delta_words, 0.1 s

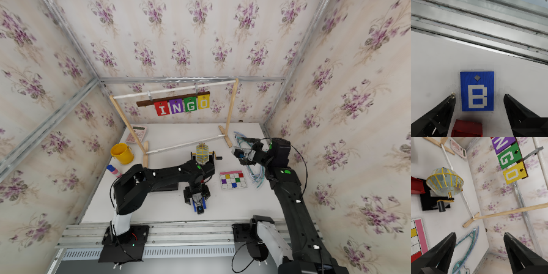R 172 517 376, -55 36 75, 23 -80 55, 79. L -35 757 195, 9 94 -32, -97 0 -26, 81. Camera 791, 1 77 64, 100 -1 0

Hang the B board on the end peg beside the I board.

R right 0 tipaway 0 open 1 L right 2 down 11 away 3 tipaway 1 open 1
